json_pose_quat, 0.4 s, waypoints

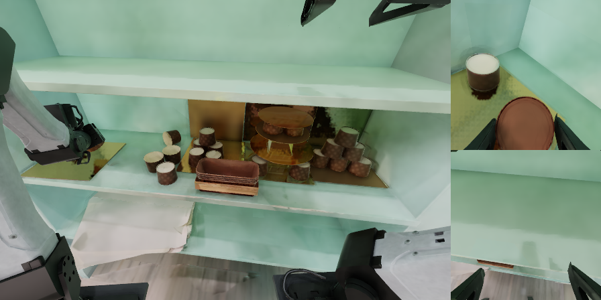R 194 -176 418, 83 -2 -55, -2 -100 2, 92. L 468 427 79, 85 36 -37, 47 -83 28, 58. Camera -94 -4 402, 82 -6 -56, -6 -100 2
{"right": {"position": [0.194, -0.176, 0.418], "rotation": [0.011, 0.881, -0.004, 0.473], "gripper": 0.092}, "left": {"position": [0.468, 0.427, 0.079], "rotation": [0.026, -0.778, -0.286, -0.559], "gripper": 0.058}}

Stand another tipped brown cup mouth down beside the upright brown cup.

{"right": {"rotation": [0.010, 0.881, -0.005, 0.473]}, "left": {"position": [0.474, 0.445, 0.071], "rotation": [0.112, -0.797, -0.208, -0.556], "gripper": 0.057}}
